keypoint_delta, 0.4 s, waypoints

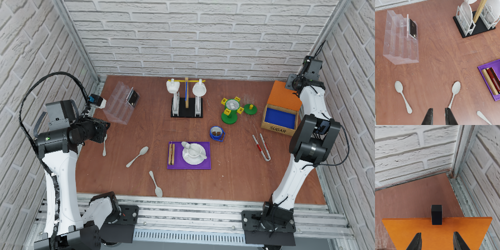R 495 733 703, 25 65 72, 94 1 -33, 34. L -299 644 414, 23 70 67, 94 1 -33, 14. Camera 932, -1 84 54, 100 1 0

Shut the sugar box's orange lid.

R511530532503500500495499503 L500500500504500498496500502
